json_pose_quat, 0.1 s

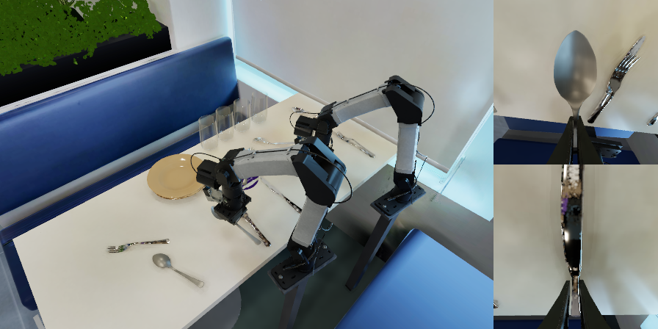R 271 -69 32, 0 0 -100, 12 -99 0, 15. L 207 345 86, -2 0 -100, 29 -96 -1, 6. Camera -283 630 901, 59 -40 -71, -56 -83 0
{"right": {"position": [0.271, -0.069, 0.032], "rotation": [0.000, -0.998, -0.059, -0.001], "gripper": 0.015}, "left": {"position": [0.207, 0.345, 0.086], "rotation": [0.002, -0.989, -0.145, 0.008], "gripper": 0.006}}

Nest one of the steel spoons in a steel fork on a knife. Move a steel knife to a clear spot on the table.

{"right": {"position": [0.264, -0.071, 0.022], "rotation": [-0.002, -0.998, -0.056, 0.005], "gripper": 0.000}, "left": {"position": [0.206, 0.336, 0.079], "rotation": [0.003, -0.991, -0.136, 0.008], "gripper": 0.000}}
